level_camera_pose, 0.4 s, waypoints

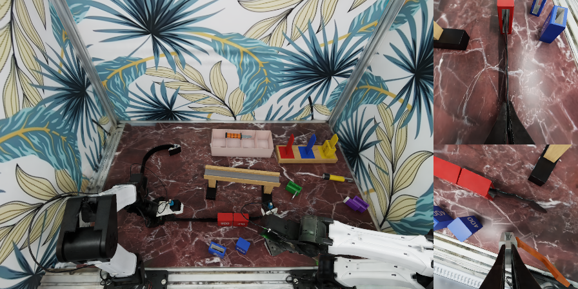R 195 774 233, -12 94 32, 93 -1 37, 8. L -155 836 319, 66 75 -1, -2 0 -100, 3. Camera 865, 1 77 63, 100 -1 0
R549693308488594532593499537008 L461709330566575499498500400003

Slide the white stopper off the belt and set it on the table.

R546696310491591540598501519000 L461709330565576499499500400000
